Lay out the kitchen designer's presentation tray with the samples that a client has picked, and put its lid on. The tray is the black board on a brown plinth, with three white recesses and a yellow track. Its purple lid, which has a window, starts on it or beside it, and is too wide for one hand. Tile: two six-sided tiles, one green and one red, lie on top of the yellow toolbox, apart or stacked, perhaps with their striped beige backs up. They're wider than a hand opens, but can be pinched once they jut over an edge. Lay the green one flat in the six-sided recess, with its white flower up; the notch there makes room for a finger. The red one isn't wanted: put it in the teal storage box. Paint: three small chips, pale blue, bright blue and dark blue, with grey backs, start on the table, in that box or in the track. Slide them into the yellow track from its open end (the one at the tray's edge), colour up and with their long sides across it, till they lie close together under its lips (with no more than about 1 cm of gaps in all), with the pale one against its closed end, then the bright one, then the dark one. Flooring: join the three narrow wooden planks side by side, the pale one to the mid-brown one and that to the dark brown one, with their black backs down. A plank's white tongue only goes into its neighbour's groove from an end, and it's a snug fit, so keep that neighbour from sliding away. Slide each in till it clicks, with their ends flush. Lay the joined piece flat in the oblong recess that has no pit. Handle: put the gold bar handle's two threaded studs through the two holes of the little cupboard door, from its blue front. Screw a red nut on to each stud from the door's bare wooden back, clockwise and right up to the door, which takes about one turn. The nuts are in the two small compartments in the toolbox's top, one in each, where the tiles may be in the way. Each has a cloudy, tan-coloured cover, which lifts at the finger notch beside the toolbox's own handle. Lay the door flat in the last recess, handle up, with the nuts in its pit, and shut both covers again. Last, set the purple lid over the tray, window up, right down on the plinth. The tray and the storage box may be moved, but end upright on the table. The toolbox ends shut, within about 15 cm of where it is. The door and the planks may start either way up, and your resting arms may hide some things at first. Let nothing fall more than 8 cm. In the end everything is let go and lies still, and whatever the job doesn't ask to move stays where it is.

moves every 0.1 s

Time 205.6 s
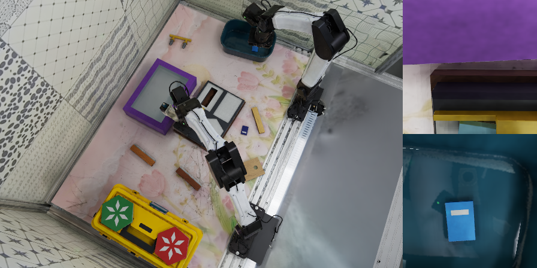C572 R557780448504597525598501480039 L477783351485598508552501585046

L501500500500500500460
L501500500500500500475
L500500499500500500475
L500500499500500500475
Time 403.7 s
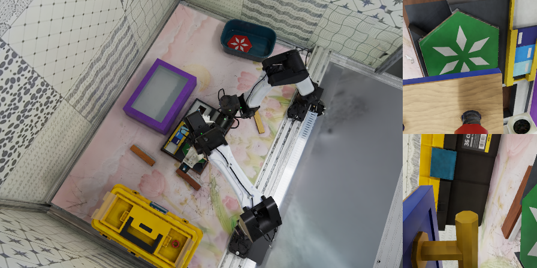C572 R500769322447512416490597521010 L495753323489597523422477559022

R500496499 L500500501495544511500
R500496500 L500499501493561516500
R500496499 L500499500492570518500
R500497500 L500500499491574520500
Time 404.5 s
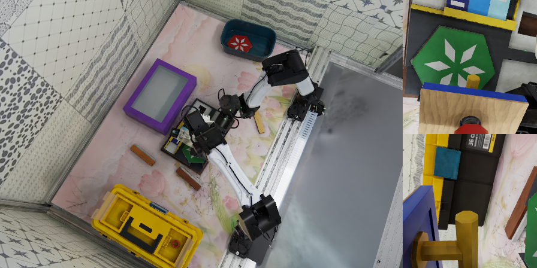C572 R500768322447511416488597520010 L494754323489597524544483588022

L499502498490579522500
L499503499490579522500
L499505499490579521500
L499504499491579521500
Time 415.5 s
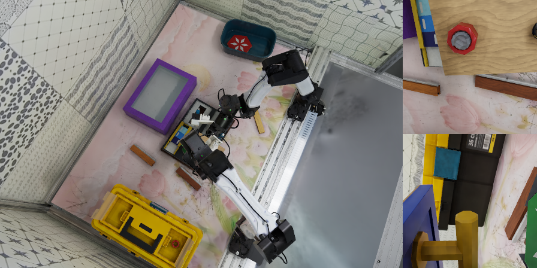C572 R500768322447511416488597520010 L489745307477593528577535447037

L490499451503456491500
L491499451503456491500
L491499450503456490500
L492500451503456490500
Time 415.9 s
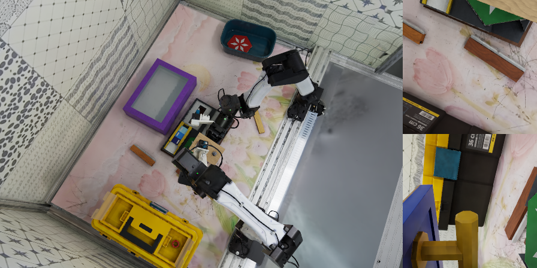C572 R500768322447511416488597520010 L484743292473594521595530487037

L492500451503456490500
L493499453503457490500
L494498454504457491500
L494495455505458492500
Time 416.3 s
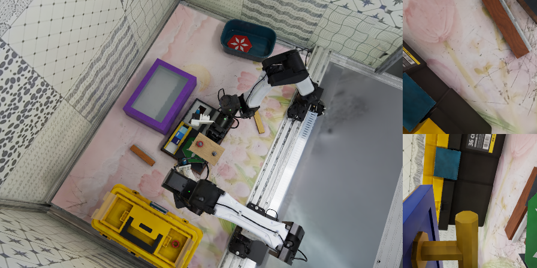C572 R500768322447511416488597520010 L481744276475596511593521531037

L492492456505458493500
L491491457506458493500
L491493458506459492500
L492496459505459491500
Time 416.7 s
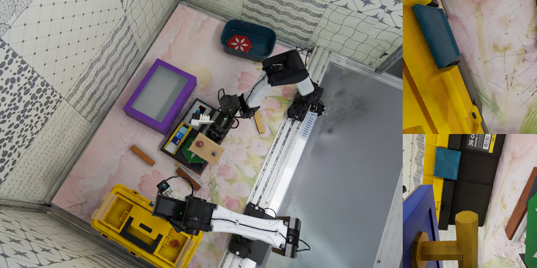C572 R500768322447511416488597520010 L477742260477597505572513569037

L493496459505459491500
L492495460505459492500
L492495458505459492500
L492496459505459492500
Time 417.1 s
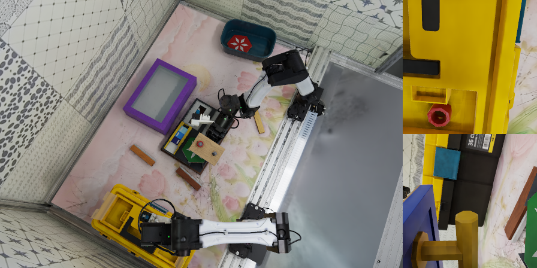C572 R500768322447511416488597520010 L474740246483599501537506593037

L493496459505458491500
L497497474504471494500
L501498488503483496500
L504499499502493498500
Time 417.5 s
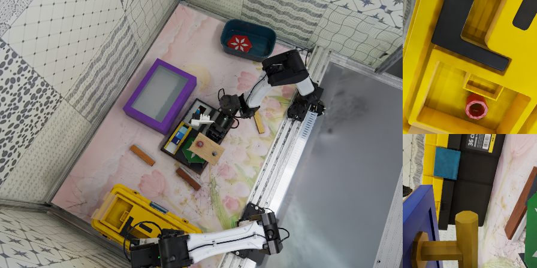C572 R500768322447511416488597520010 L472740236488599500510502600037

L503499501501496498500
L501499501501497499500
hold
hold
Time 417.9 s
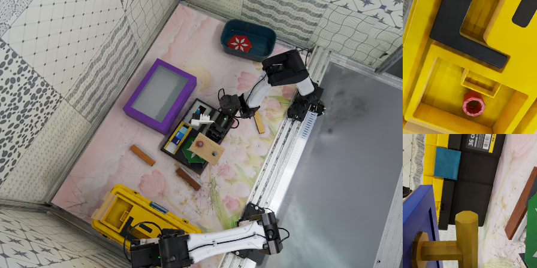C572 R500768322447511416488597520010 L472740237489599500508501600037

hold
hold
hold
hold
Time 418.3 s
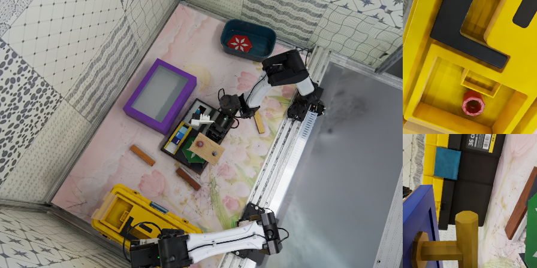C572 R500768322447511416488597520010 L472740237489599500507500600037

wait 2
L505509501497512502500
L511520502494524503500
L512527502494526501500
L506526501494523500500
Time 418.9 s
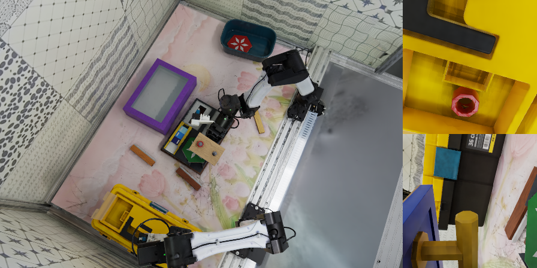C572 R500768322447511416488597520010 L477745238492600501520501598037

L495522498496516498500
L493522497497510495500
L494522497498506493500
L497522498499504492500
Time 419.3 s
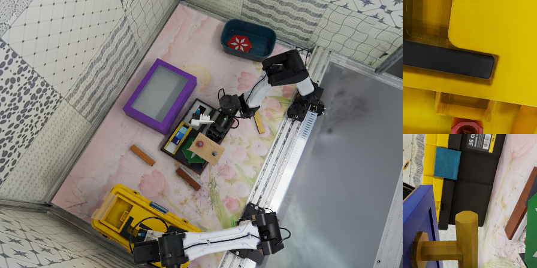C572 R500768322447511416488597520010 L474752238496600501531500595037

L500515498499503495500
L502509499499503497500
L503506499498503498500
L503505499498502498500
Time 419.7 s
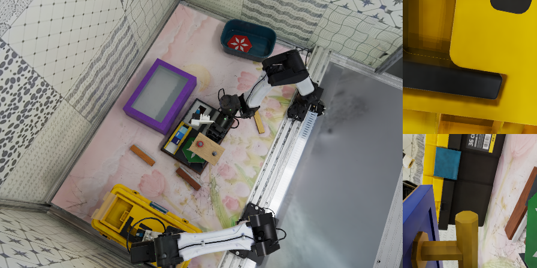C572 R500768322447511416488597520010 L473753238498600501532500595037

L503505499498502498500
L503505499
L503505499
L503504499
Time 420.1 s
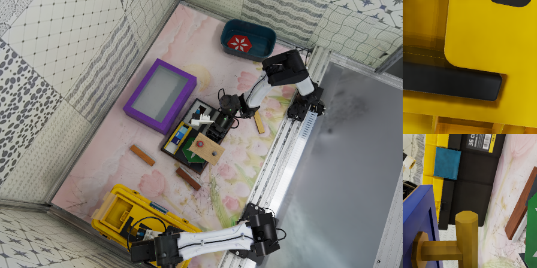C572 R500768322447511416488597520010 L474754238499600500533500594037

L501502499
hold
hold
hold
L500500500501500500495
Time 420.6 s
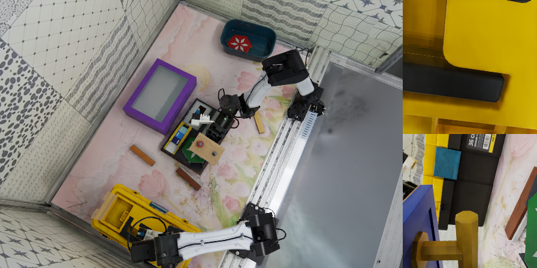C572 R500768322447511416488597520010 L474755238500600499533501594036

L500500500501500500495
L500500500500500500490
L500500500500500500490
L500500500500500500490
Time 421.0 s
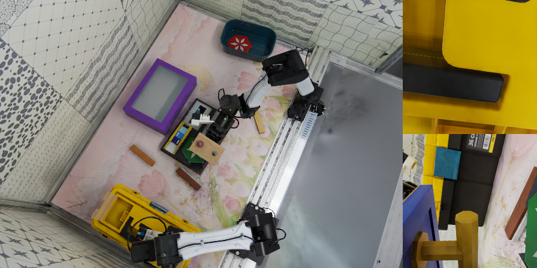C572 R500768322447511416488597520010 L474755238500600499534501594024

L500500500500500500490
L500500500500500500490
L500500500500500500490
L500500500500500500495
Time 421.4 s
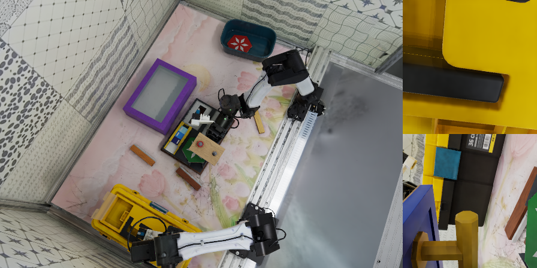C572 R500768322447511416488597520010 L474755238500600499534501594022

L500500500500500500495
L502489500499499505495
L504479500499499510505
L500469503498499513500
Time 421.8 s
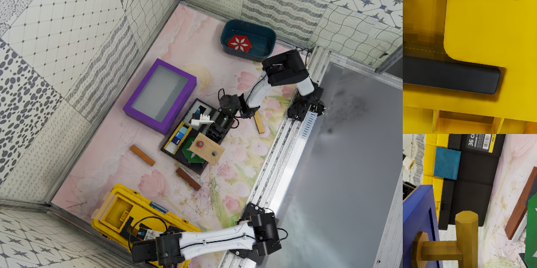C572 R500768322447511416488597520010 L474753238496600499534502594022

L495462507498499513500
L491466526501492511500
L489471543505485509500
L496478558509477507500
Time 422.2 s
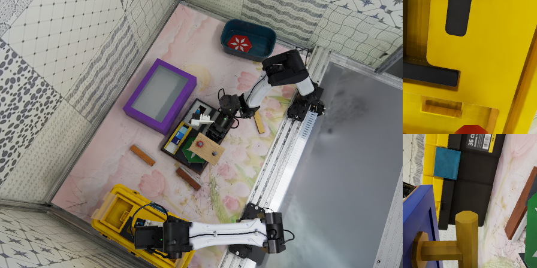C572 R500768322447511416488597520010 L472745244487599498532506594022

L501479563511471507500
L507481565514466506500
L511482565516464506500
L517484563517462505500
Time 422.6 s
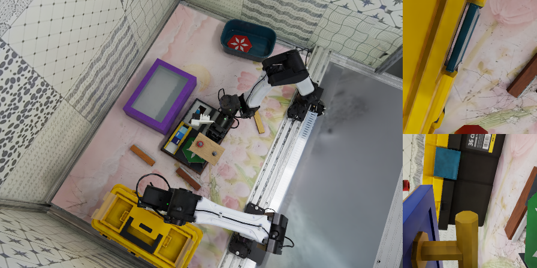C572 R500768322447511416488597520010 L475742269484599505509497600022

L520487563519461504500
L525492561520461501500
L529497558521462498500
L534500555521462495500
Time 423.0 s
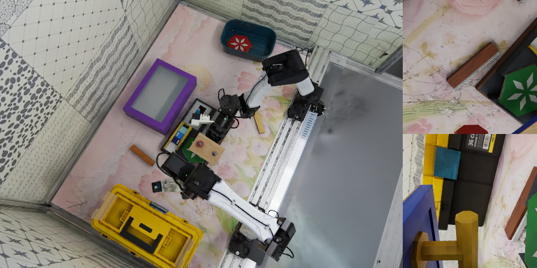C572 R500768322447511416488597520010 L483741287481597513484484597022

L537501553522463494500
L542503549522464491500
L544504546522464490500
L542507542520466488500
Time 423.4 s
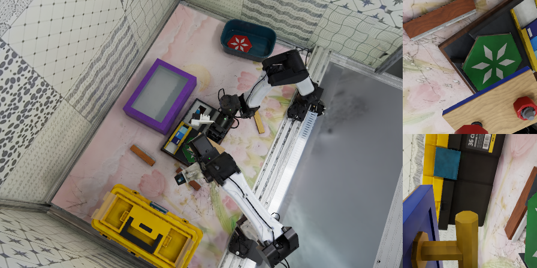C572 R500768322447511416488597520010 L500746305484596525454471584022

L540509539518468488500
L523512529511474490500
L510514521504481493500
L498508512502486496500
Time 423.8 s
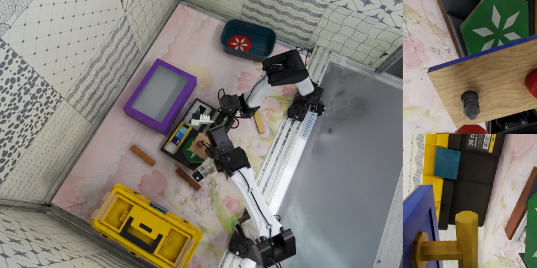C572 R500768322447511416488597520010 L510750313488595529437470571022

L497505507501491498500
L497499502502495500500
L498498501502497501500
L498498500
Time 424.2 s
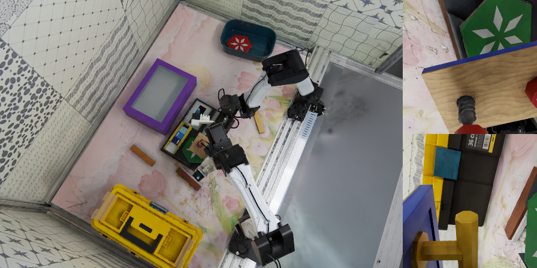C572 R500768322447511416488597520010 L509752315489595529432472568022

L498498500
L498497499
L499497499
L499497499
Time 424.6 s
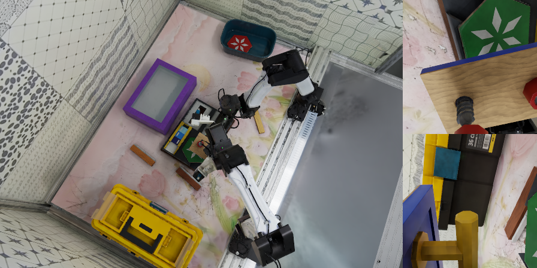C572 R500768322447511416488597520010 L509752315488595529431471566022

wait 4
L501502500499500500500
L501504500498500499500
L502507499
L503509499497501498500
L502511500496501498500
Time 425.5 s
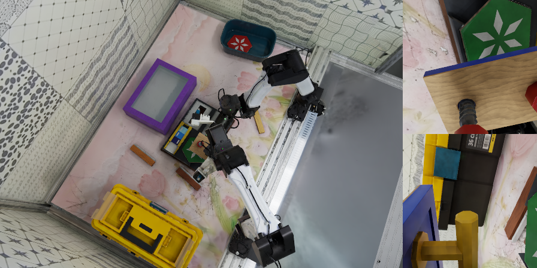C572 R500768322447511416488597520010 L509752314488595528431471566022

L502511502495501498500
L501511502495501498500
L501511502495501498500
L501510501496501498500
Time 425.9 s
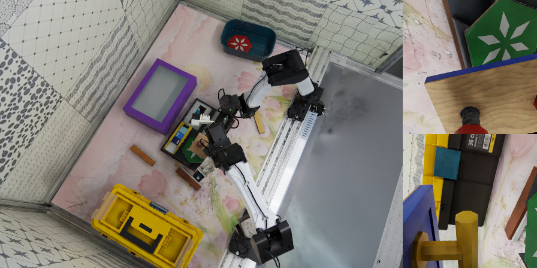C572 R500768322447511416488597520010 L509755314489596526431474567022

L501509501496501498500
L501507501497501499500
L501505501
L502504501
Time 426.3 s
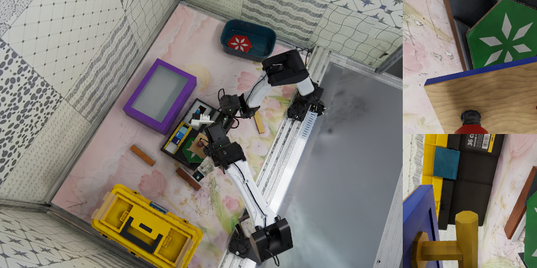C572 R500768322447511416489597520010 L509756315489596524431475568022

L502504501
L502504501
L502504500
L502503500
R499497500 L502502500
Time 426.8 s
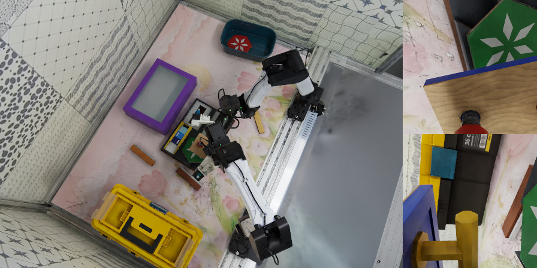C572 R500769322447512416490597521010 L509757315489597523431476568022

R499497500
R499497500
R499496500 L501500500497522504500
R499497500 L501500500495543510500
R499497500 L501500501493561515500
R499497500 L500501500492571517500
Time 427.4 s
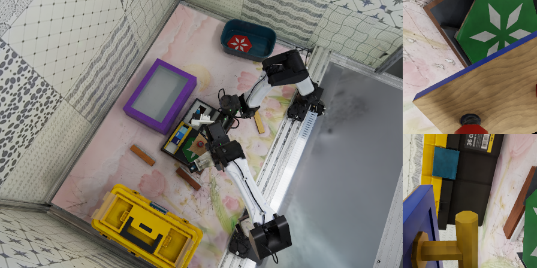C572 R500768322447512416489597521010 L509757315489597523463475589022

L500501500492576519500
L500501500492578519500
L500501499492579520500
L500501499491579520500
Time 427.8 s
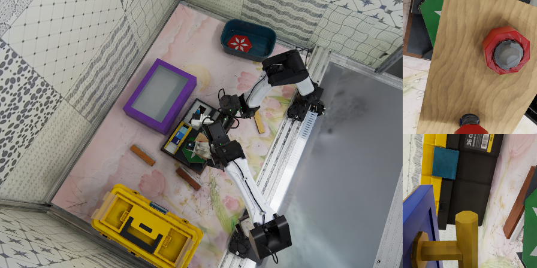C572 R500768322447512416489597521010 L508757315489597523527481594022

L501501498491580520500
L501501498491580520500
L501501498491580520500
L500501498491580520500
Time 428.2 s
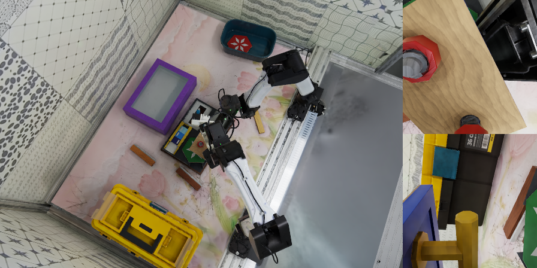C572 R500768322447511416488597520010 L508757316489597524591501541022

L500501498491580520500
L500501498491580520500
L500503498491580520500
L499504499491580521500
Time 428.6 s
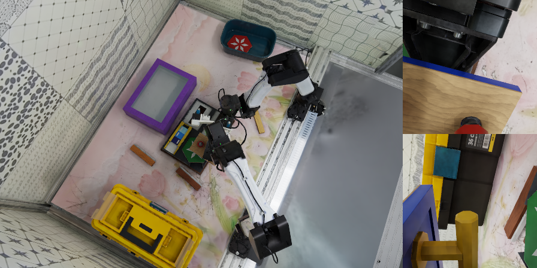C572 R500768322447511416488597520010 L508757316489596524592519466022

L499505499491580521500
L499505499491580521500
L499505499491579521500
L499505499491579521500
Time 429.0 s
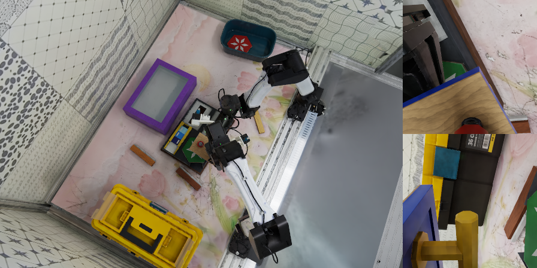C572 R500768322447511416488597520010 L508757317490596524538527412022

L499504499493558515500
L500504498495536509500
L500504498497519504500
L500504498498510502500
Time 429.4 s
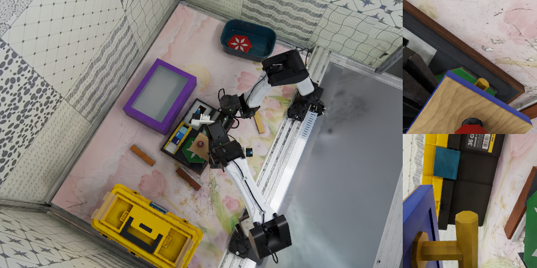C572 R500768322447511416488597520010 L508757317490596524500524403022

L500500500500500500500
L500500500500500500500
hold
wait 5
L500500500500500500508
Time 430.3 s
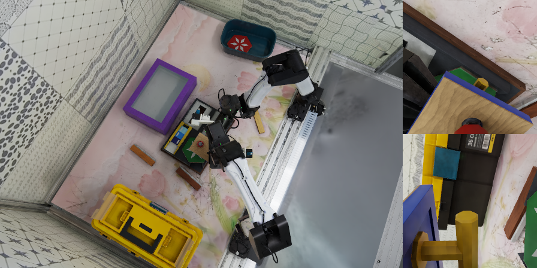C572 R500768322447511416488597520010 L508757317490596524499524403022

hold
hold
hold
hold
L500500500500500499516
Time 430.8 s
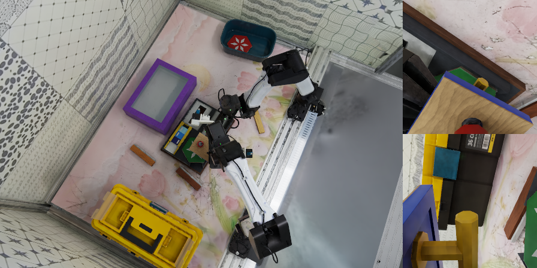C572 R500768322447511416488597520010 L508757317490596524499524403025

L500500500500500499516
L500500500500500500510
R503507501 L500497500
R503509501502501497491 L500497500
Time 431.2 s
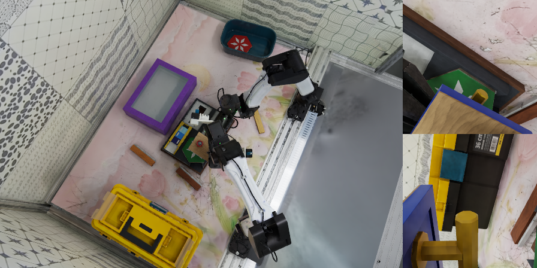C572 R499766321447509416486597519010 L508758317490597523499523403037

R503509501502501497491 L500497500
R503509501502501497491 L500497501504475494500
R503508501502501497491 L500497501507451488500
R503508501 L500497501509431483500
R502505501 L500497500510422480500
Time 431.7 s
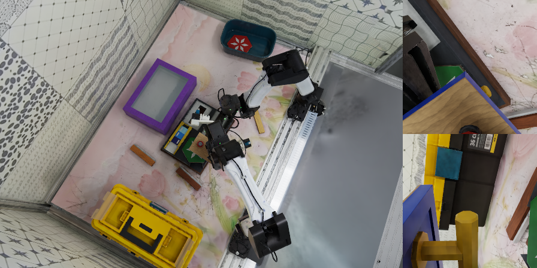C572 R500768322447511416488597520010 L508758317490597523541525412037

R501502500 L500497500511417479500
L500497500511414478500
R500498499 L500497501511413478500
R500497499 L500497501511412478500
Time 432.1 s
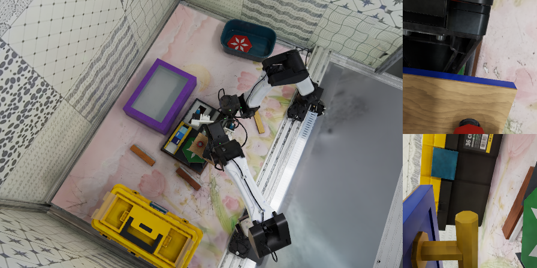C572 R500768322447512416489597521010 L508758316489597523595517473037

R500497499 L500497501511412478500
R500497499 L500497501512411478500
R500497500 L500497502512411478500
R500497500 L499497502512411478500
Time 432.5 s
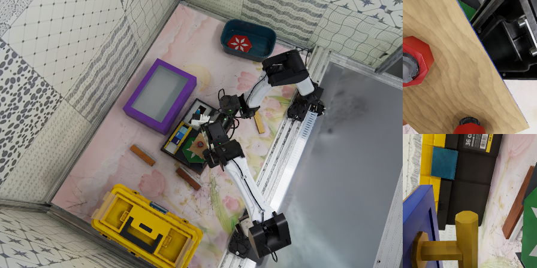C572 R500768322447512416489597521010 L508758315489597522584497554037

R500497500 L499497502511411478500
R500497500 L499497501511412479500
R500497500 L498497501511411479500
R500497500 L498497501511411479500
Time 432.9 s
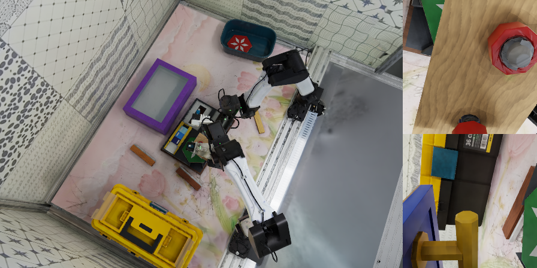C572 R500768322447512416489597521010 L509759315491597522513480597037

R500498500 L498497501511411479500
L498497501511412479500
L497497501508436485495
L497497501505460492495
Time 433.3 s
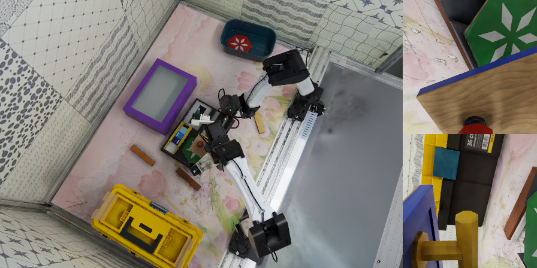C572 R500768322447512416489597521010 L510759315492597522441478577035

L497497501503479497495
L498497501502489499495
L497497501502494500495
L497497501502496501495
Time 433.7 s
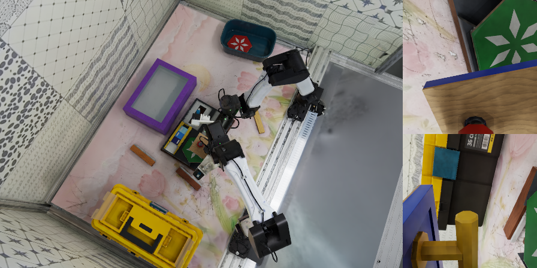C572 R500768322447512416489597521010 L510759316492597522431479569029

L498498500501498501495
L498498500501499502495
L498499499500500502495
L498500498499500501495
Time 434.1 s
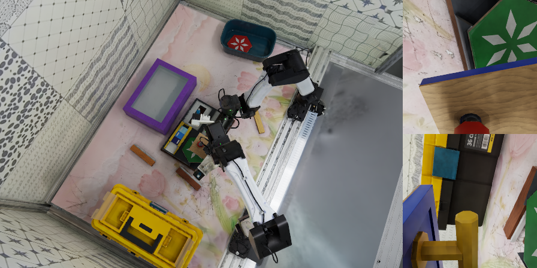C572 R500768322447512416489597521010 L509758316491597523430477567023

L499501499499501501495
L499501499499501501495
L499501499499501501508
L499501499497522506500
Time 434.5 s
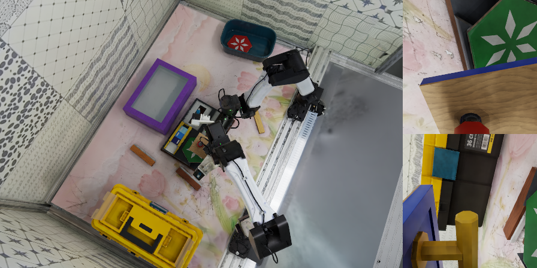C572 R500768322447512416489597521010 L509758316490597523431477568022

L499501499494544512500
L500502499492562516500
L500502499491571519500
L499502499491575520500
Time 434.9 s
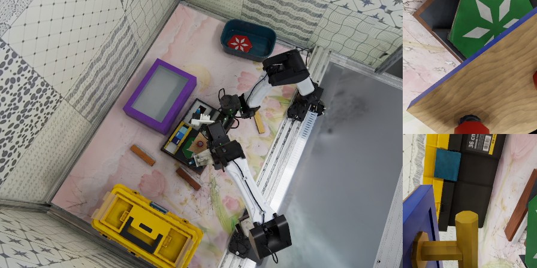C572 R499767322446511416488597521010 L509758316490597523479475595022

L499502500491577520500
L499502501491579520500
R500502500 L500502501491580520500
R500502500 L500503502491580520500
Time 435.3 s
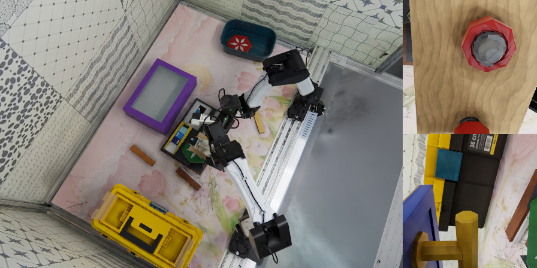C572 R499767322446511416487597521010 L508758315489597523553486584022

R500503500 L500503503491580520500
R500503500 L500503503491580519500
R500503500 L501503503491580519500
R500503500 L501503504491580519500
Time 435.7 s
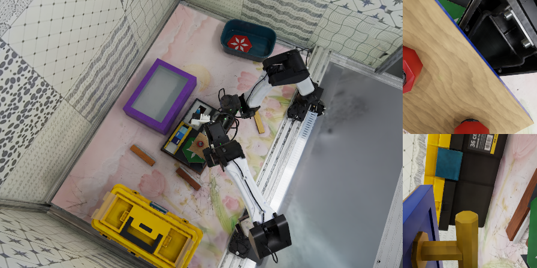C572 R500767322447511416487597520010 L508758315488597522594504533022

R500503501 L501503504491581518500
R499503501 L501503504491581518500
R499502501 L502503504492581517500
R499502501 L503503504491581517500
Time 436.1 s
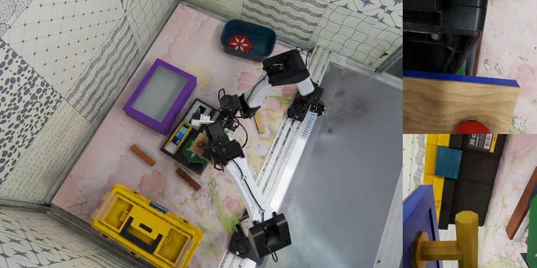C572 R500767321447511416488597520010 L507758316488597522584522450022

L503503504491581517500
L503503503491581517500
L503503502491581517500
L503503502493559512500
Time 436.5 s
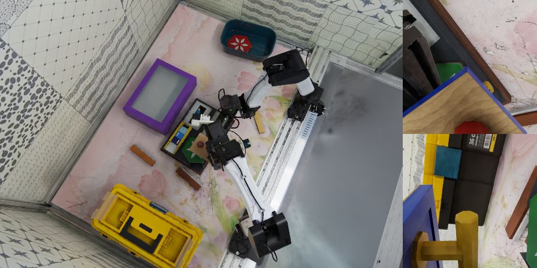C572 R500767321447511416488597520010 L507758317488597523524525406022

L503503502496537506500
L503502501498519502500
L503502501499511500500
L504502501499506499500
